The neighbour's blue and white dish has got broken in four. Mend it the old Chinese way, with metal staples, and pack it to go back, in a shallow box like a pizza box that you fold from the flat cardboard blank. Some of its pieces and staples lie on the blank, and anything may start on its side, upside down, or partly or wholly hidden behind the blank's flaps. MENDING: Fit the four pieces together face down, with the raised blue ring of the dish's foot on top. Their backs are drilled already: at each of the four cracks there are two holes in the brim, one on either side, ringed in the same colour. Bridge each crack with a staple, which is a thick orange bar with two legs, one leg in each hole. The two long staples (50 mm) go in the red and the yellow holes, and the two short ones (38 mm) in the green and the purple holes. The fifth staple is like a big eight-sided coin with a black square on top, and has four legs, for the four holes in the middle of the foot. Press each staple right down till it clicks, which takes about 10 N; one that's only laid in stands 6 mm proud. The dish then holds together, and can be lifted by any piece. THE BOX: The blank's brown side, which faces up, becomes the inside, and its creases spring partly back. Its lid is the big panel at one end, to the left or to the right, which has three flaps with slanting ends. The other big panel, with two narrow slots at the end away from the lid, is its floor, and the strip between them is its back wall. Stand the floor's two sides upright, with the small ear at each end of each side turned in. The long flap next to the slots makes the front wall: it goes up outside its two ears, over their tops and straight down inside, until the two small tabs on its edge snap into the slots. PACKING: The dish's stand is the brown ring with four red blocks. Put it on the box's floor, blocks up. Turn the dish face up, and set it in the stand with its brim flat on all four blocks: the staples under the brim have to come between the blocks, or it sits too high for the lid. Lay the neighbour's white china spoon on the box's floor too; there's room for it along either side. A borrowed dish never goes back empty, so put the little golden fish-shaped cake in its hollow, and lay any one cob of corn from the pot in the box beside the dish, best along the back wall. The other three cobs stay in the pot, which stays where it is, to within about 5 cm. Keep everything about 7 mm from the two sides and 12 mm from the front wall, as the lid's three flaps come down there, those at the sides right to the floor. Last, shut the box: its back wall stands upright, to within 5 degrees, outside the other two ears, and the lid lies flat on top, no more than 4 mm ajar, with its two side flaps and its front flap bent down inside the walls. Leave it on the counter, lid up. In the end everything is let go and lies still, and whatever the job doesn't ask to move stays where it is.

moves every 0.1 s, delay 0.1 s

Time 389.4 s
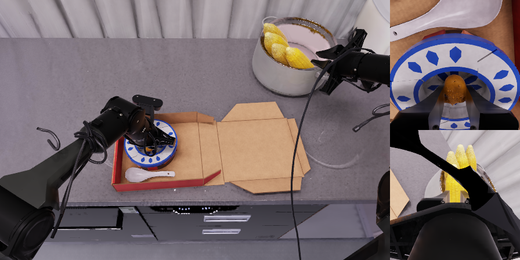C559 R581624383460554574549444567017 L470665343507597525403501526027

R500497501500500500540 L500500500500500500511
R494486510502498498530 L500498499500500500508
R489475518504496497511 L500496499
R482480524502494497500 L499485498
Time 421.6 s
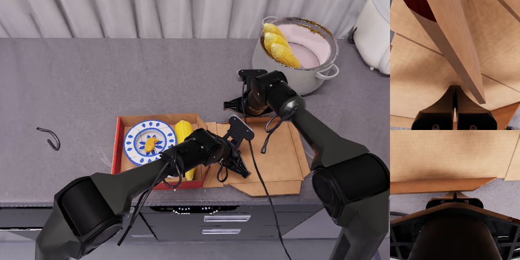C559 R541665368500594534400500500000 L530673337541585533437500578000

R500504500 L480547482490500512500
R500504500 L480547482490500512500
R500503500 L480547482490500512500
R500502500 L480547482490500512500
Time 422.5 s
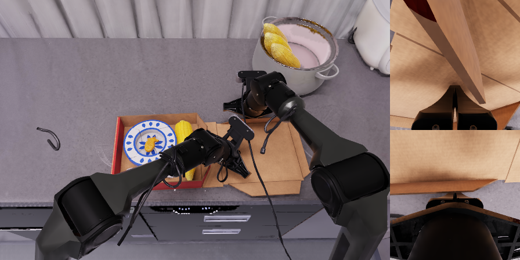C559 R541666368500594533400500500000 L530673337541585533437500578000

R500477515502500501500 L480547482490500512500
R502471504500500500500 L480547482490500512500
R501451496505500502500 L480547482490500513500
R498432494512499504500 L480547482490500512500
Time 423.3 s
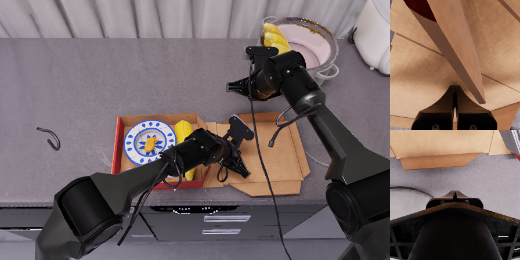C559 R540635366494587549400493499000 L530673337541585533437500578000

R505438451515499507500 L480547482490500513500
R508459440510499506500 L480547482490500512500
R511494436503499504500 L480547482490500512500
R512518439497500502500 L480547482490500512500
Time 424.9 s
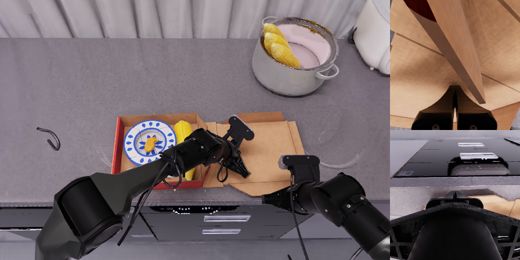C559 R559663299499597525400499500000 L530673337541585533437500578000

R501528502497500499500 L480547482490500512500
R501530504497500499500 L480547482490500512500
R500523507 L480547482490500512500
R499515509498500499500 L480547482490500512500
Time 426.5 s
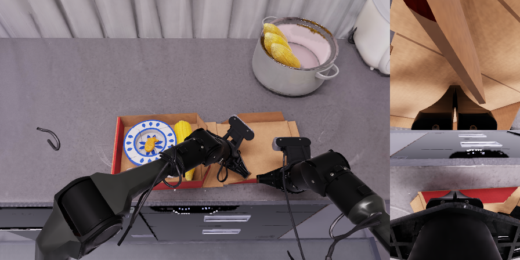C559 R557663314499597526400499500000 L530673337541585533437500578000

R502509515497500499500 L480547482490500512500
R501510511497500499500 L480547482490500512500
R501507508 L480547482490500513500
R500505508 L480547482490500512500
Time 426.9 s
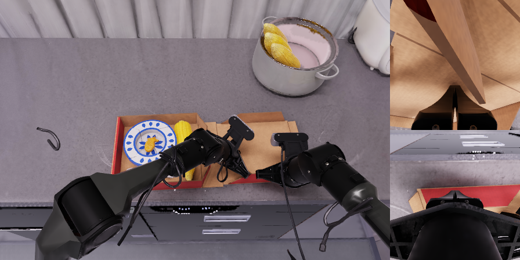C559 R558665316500597523400500500000 L530673337541585533437500578000

R500504508 L480547482490500512500
R500504508 L480547482490500512500
R500504508 L480547482490500513500
R500504508 L480547482490500513500
R500502507 L480547482490500512500
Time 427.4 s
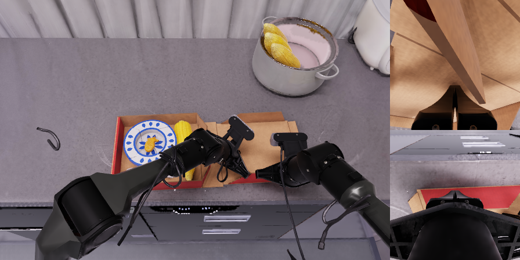C559 R558666316501598522400500500000 L530673337541585533437500578000

R499501505 L480547482490500512500
R499500503 L480547482490500512500
L480547482490500512500
L480547482490500513500
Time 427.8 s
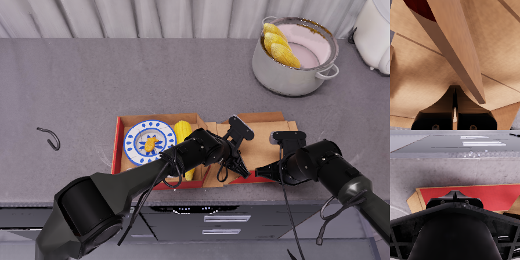C559 R558666317500598522400500500000 L530673337541585533437500578000

L480547482490500513500
R499499495500500500529 L482541484491500511500
R499499489500499500529 L485535486492500509500
R498483489501499501520 L489525489495500506500
R499469489502499502500 L493516493497500503500
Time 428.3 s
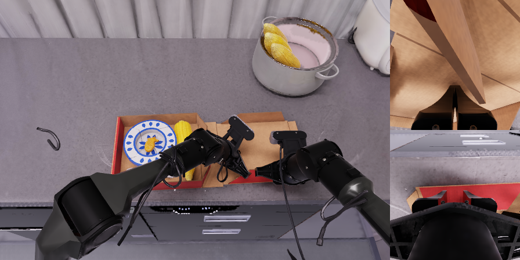C559 R558665318500597523400500500027 L530673337541585533437500578000

R498453511507497508500 L496508496499500501500
R498442533512495514500 L501499499502500498500
R509458544513492518500 L503487499503500497500
R519478544513491520500 L506474499503500496500
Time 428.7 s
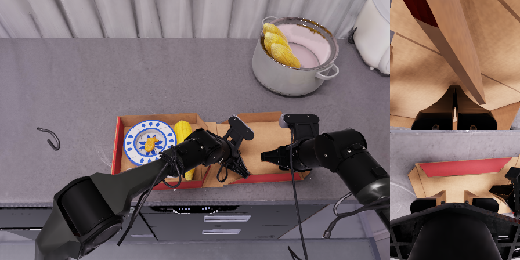C559 R558650325490593534401490498028 L530673337541585533437500578000

R531508536510493520500 L500461490507497500500
R538524533509497520500 L494447482510493503500
R537533522507501517500 L483444474516488506500
R532537512504503516500 L473449470519485509500
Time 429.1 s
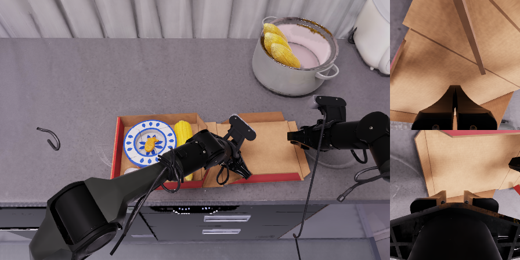C559 R573654340469585544405470491028 L527664333534585541433491573000

R521530504503504513500 L464457473523483508500
R513522501502503512500 L459461478527482507500
R502511498502502510500 L461459484532483502500
R495504497501501509500 L463456487536485499500
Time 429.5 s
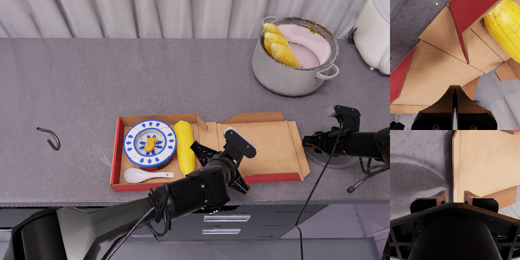C559 R582664342466581547407464495028 L518654324518576562424471558000

R488498496501500508500 L472455486540492494500
R485496495500499507500 L479454484543497492500
R484495494500499507500 L487466483539502493500
R485495494500499507500 L493477483534505495500
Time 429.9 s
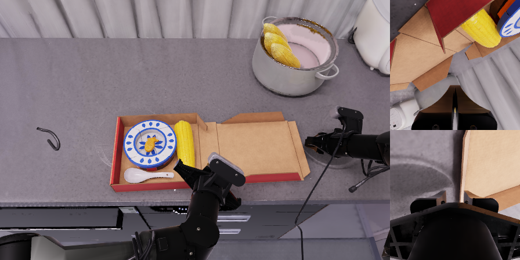C559 R584666343467581549407464496028 L511645318517549586418458540000

R484495494500499507500 L495482492524503497500
R486494495500498506500 L494482500517500499500
R489494496500498505500 L493480504513498500500
R493496498500498503500 L491482505512497501500
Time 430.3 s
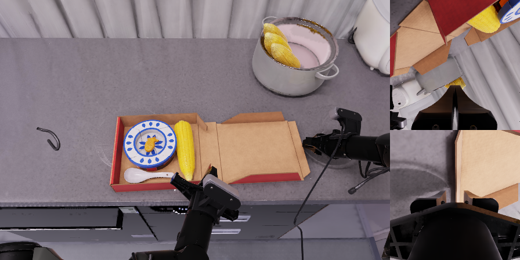C559 R581665342463579548409459496028 L511644314524534591419456538000

R497498499 L491482505511497501500
L491482505511497501500
L491482505511497501500
L492482505511497501500
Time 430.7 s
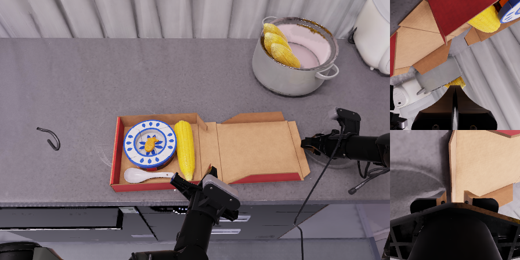C559 R580665341461579548409458495028 L511644314524533591419455538000

L492483504510497501500
L493487503508497501500
L494491502505497500500
L496495502503498500500
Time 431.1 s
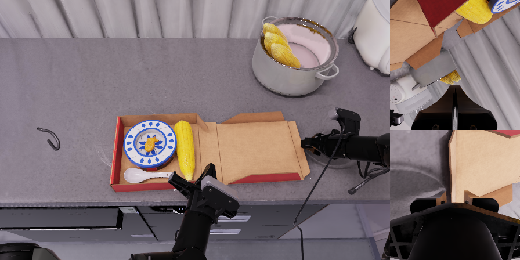C559 R580665341461579548409458495028 L510640314523526594419452533000

L498498501
hold
hold
hold
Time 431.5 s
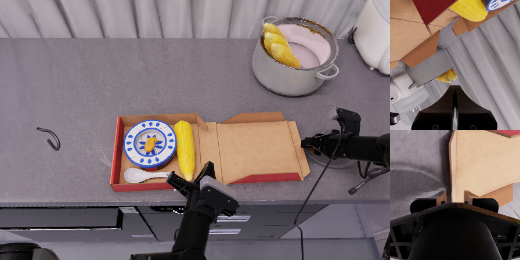C559 R580665341461579548409458495028 L509639315522525594419451531000

R497504503
R494508506
R494508506
R495511506
R495512505
R495513505
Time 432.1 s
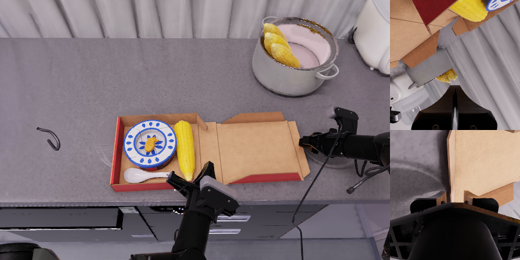C559 R579666343461578549410458495028 L509639315522525595419451531000

R495513504
R496511503
R496511503
R496511503
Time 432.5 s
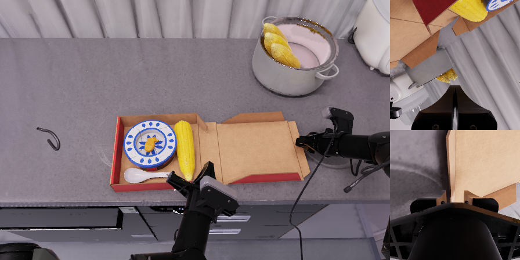C559 R578668345461578549410458495028 L509639315522525595419451531000

R496510502
R497508500
R498506499
R498505499
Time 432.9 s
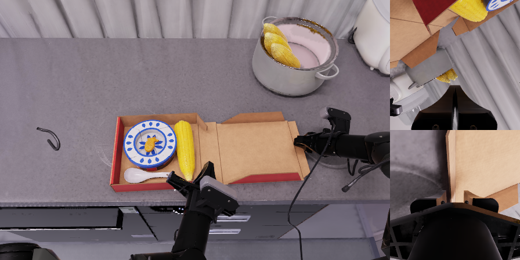C559 R578669345461578549410458495028 L509639315522525595419451531000

R498505499
R498505499
R499504499
R499503499
hold
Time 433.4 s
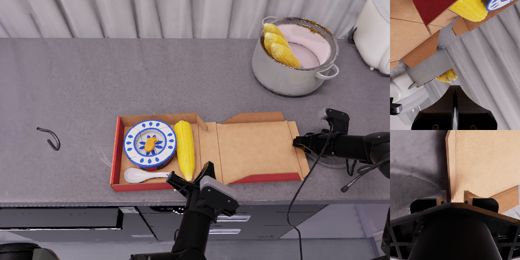C559 R577670345461578548409458496028 L509639315522525595419451531000

hold
hold
R500500500500500500472
R500500500500500500472
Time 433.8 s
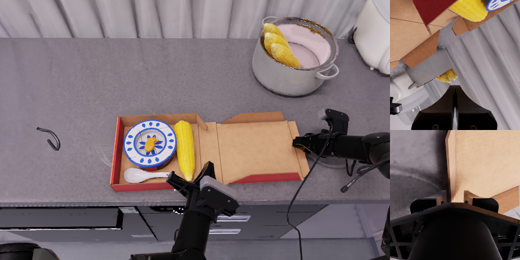C559 R577671345461578548409458496022 L509639315522525595419451531000

R500500500500500500485
hold
hold
hold
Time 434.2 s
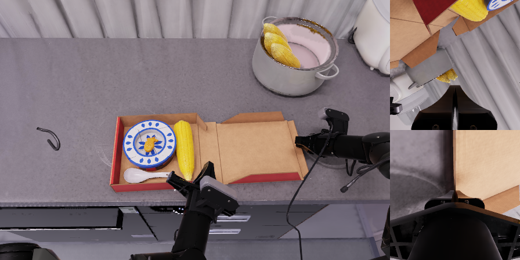C559 R577670345461578549409458496003 L509639315522525595419451531000

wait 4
R499495499501500495499
R498489499503501489499
R497481500505502481499
R496474500507502476499
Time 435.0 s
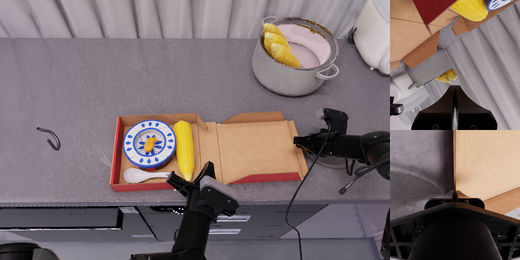C559 R577669345467580549407464496003 L509639315522525595419451531000

R495468502510502475499
R495465504512502475499
R494463505513501476499
R494461508515500477499
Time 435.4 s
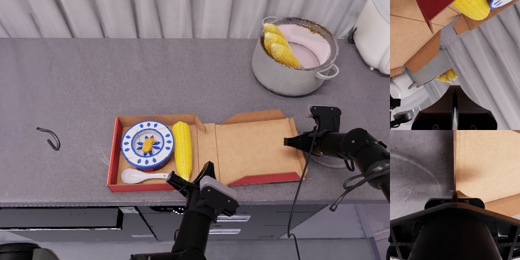C559 R574662343487584553401487497003 L509639315522525595419451531000

R494459510516499480499
R493456513518497482499
R490453515519496484499
R488451516520495485499
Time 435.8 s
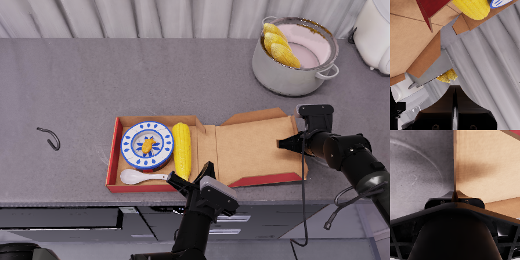C559 R572654340505582557400507499003 L509639315522525595419451531000

R485448518521494485499
R482446519522493485499
R479444520522491485499
R477444519522491486499
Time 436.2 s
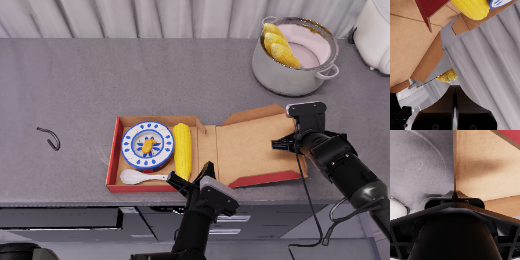C559 R569647339515576563402520499003 L509639315522525595419451531000

R475442520522490487499
R472440520522490487499
R470440519522489487499
R469441518522490487499
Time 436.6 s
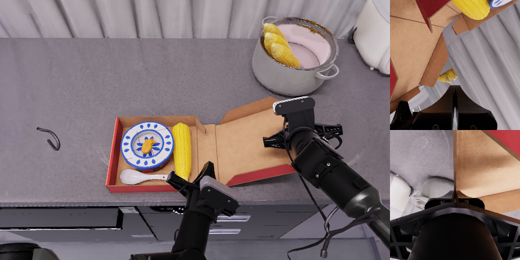C559 R563638341522566572406533498003 L509639315522525595419451531000

R469445516521490487499
R468448515520490486499
R473458513516490487499
R476465512514491487499
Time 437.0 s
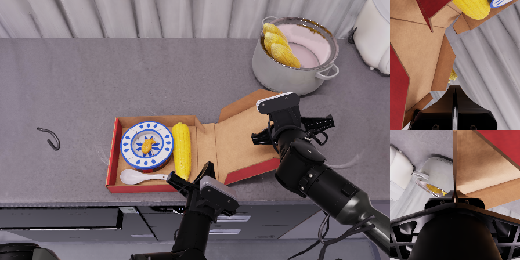C559 R556628341525555580410544498003 L509639315522525595419451531000

R482471512512492490499
R486474512511492492499
R489477513510493494499
R490478513509493494499
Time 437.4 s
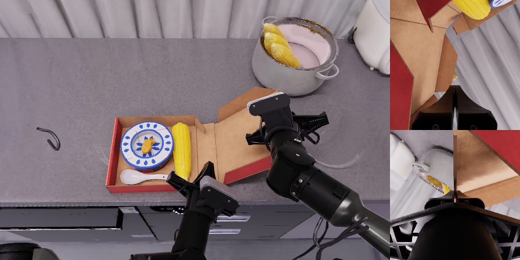C559 R553626341526551582413548497003 L509639315522525595419451531000

R490478512509493494499
R490478512509493494499
R491479512509494495499
R494481510508495496499
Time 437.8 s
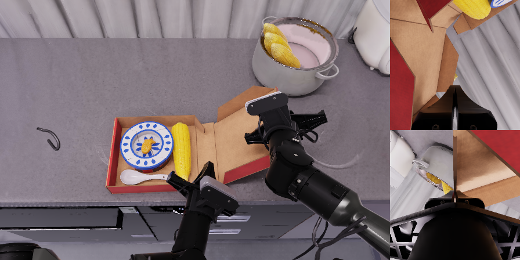C559 R552624342525549584413550496003 L509639315522525595419451531000

R497485507506497497499
R501489504504499498499
R503493502503500498499
R504496500
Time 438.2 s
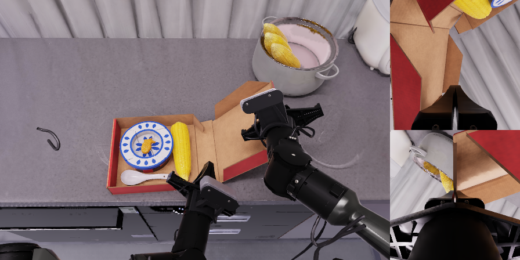C559 R549621344521544587415552494003 L509639315522525595419451531000

R504498500
R505499499
R505500499
R504500499
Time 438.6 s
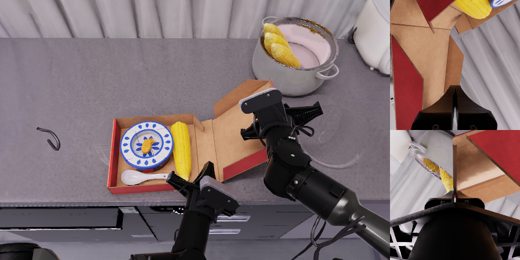C559 R548620344520543588415553494003 L509639315522525595419451531000

R504500499
R503500499
R503500499
R503500499
R503500499
R503500499
R502501500
R502501500
R502501500
R502501500 L506503497496504501500
L513506495492507503500
L526506492486513504500
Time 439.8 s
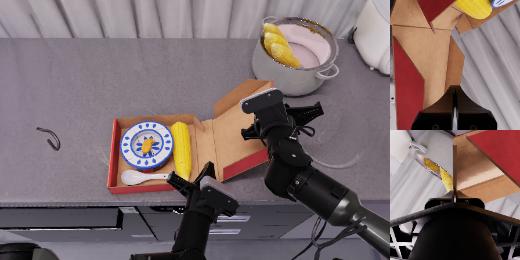C559 R549620344520543588415552494003 L510640314523526594419451533000

L536503490483517503500
L544499493487514500500
L549498497493510496500
L551504501498505495500
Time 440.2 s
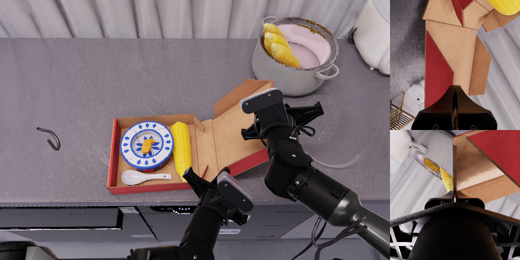C559 R549620344520543588415552494003 L520641312534539585427454550000

L551512502500504496500
L550514502501503496500
L549511502502502495500
L540504508505496493500
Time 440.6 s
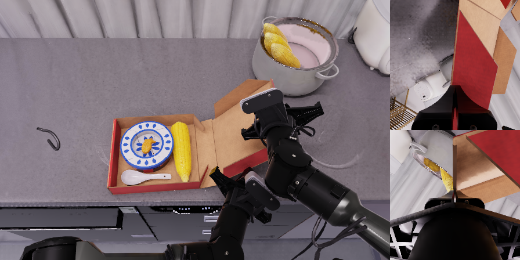C559 R549620344520543588415553494003 L535646314536538585426455551000

L530498514508489492500
L512502521510484495500
L499508524510483498500
L492506521506489500500
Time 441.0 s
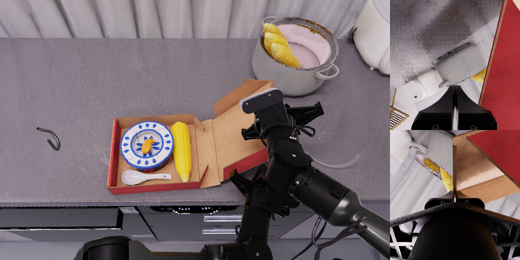C559 R549620344520543588415553494003 L543652319527529592420453538000

L491499518503494500500
L492489512502498498500
L493484508501499497500
L495485505501500497500
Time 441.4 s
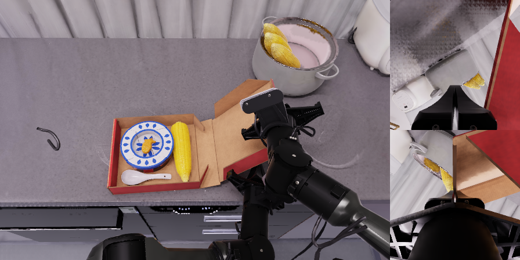C559 R549620344520543588415553494003 L541656323520526594420449531000

L496484504501500496500
L497483503501500496500
L498482503501500496500
L498483503500500496500
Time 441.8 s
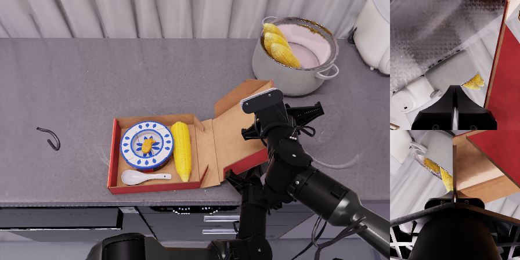C559 R549620344520543588415553494003 L540656323520526595420449531000

L498483503500500496500
L499486503500500497500
L500493501
L500496501
